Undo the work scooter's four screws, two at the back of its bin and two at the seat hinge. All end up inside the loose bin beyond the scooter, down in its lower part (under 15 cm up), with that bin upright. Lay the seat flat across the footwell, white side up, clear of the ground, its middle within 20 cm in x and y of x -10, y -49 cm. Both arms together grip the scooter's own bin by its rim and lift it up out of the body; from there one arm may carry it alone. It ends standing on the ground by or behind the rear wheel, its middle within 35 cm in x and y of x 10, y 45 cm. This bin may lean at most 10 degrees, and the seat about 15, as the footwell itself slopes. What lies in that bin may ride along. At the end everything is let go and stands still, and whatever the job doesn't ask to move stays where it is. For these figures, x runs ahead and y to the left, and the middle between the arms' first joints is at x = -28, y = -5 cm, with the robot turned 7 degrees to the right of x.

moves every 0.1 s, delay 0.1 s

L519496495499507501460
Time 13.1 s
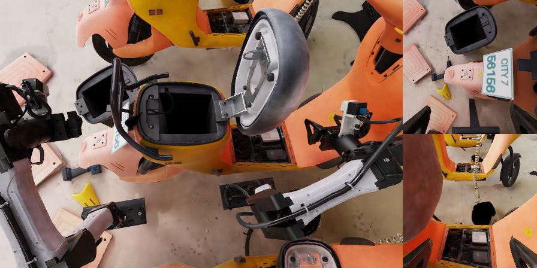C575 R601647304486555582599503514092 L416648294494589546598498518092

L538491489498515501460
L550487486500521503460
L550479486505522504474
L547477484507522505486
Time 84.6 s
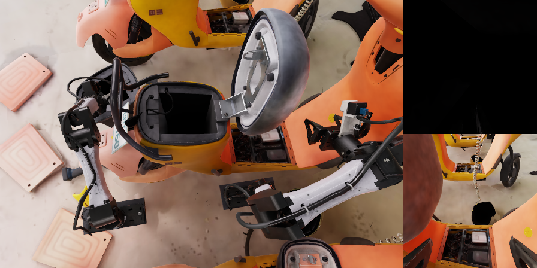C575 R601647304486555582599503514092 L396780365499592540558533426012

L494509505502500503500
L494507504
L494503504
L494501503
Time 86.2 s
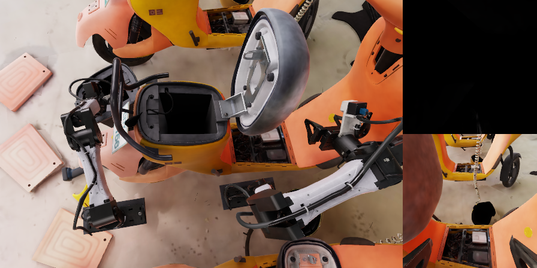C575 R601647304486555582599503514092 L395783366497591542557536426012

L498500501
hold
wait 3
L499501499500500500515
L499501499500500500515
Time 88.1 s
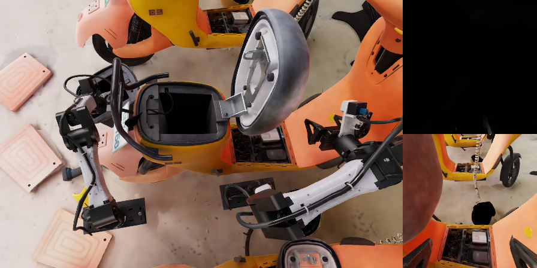C575 R601647304486555582599503514092 L394775364498593538558532425026

L499437508503498499500
L500435506503498499500
L500430505503498499500
L500427504503498499500
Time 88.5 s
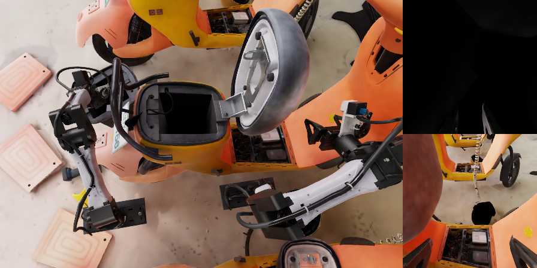C575 R601647304486555582599503514092 L394761366498593538558532425026

L506420505504499499500
L512415507505500498500
L521412510507501497500
L527411513509502496500
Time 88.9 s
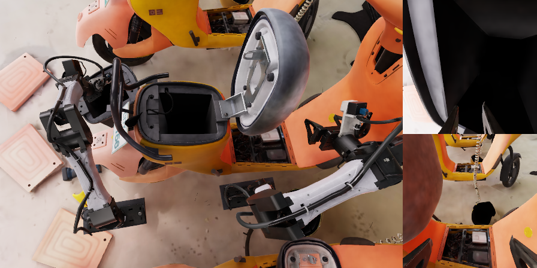C575 R601647304486555582599503514092 L394740365498593537559531425026

L537411517511503494500
L545409520512504492500
L548408520514504491500
L548407519515503490500
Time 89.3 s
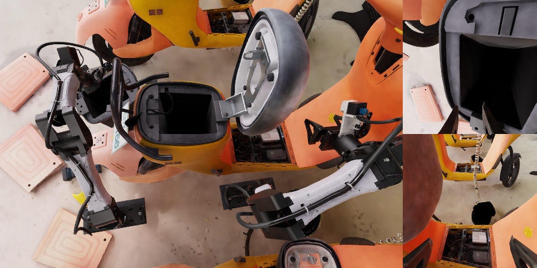C575 R601647304486555582599503514092 L403721369503591542557533425026

L549408516515503489500
L551409514515503488500
L552410512516504488500
L553410510516504487500
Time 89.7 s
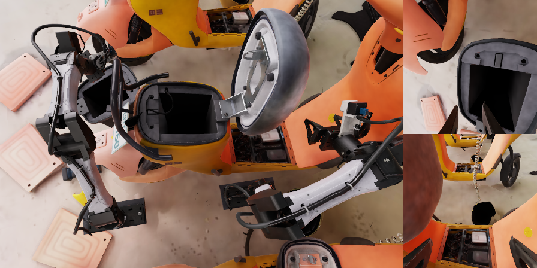C575 R601647304486555582599503514092 L413703373510586550557536427026

L553409507516504487500
L553408506516504487500
L554408503517505488500
L554408500517505488500
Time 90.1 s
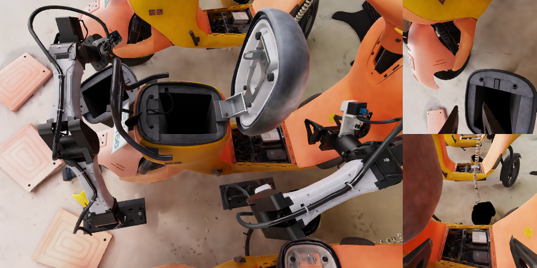C575 R601647304486555582599503514092 L428681378521576562558542430026

L554409495516505488500
L554408492516506488500
L555411487515506487500
L557413483514507487500
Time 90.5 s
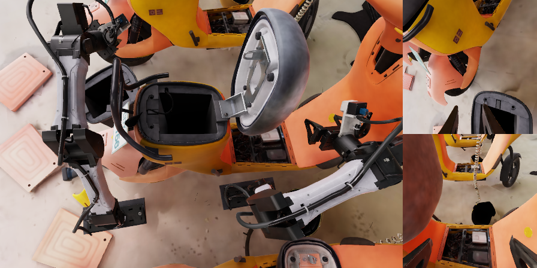C575 R601647304486555582599503514092 L440664380528566570558546433026

L559419478512508487500
L560423473511509487500
L562432466508510487500
L564438461505511487500
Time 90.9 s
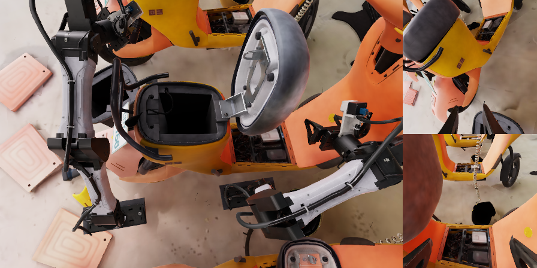C575 R601647304486555582599503514092 L456647378538555574558548434026

L567450454501513488500
L569462450497514489500
L567476445493515490500
L565490443489515491500
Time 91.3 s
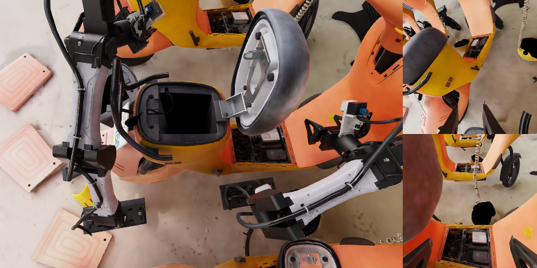C575 R601647304486555582599503514092 L478637367553552567552542426026

L561503442486516493500
L559508442484516494500
L556510441484516494500
L555510440485516494500
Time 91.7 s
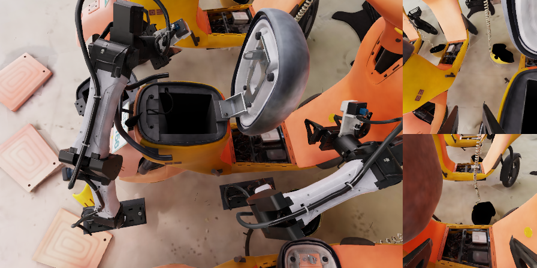C575 R601647304486555582599503514092 L497644353564560548540527413026

L553509438485516494500
L552509436485516494500
L550509436485516495500
L548510437485516495500
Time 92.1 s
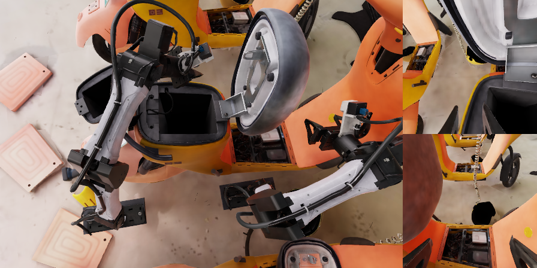C575 R601647304486555582599503514092 L514653338571565528526512404026

L543510440486515495500
L539512444486513496500
L531509453488511496500
L526506460490509496500
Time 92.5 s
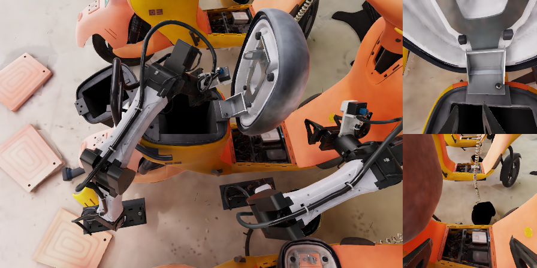C575 R601647304486555582599503514092 L527662324574567509512499401026

L519507469490507497500
L516510474490505498500
L513512479491504499500
L512517482491504500500
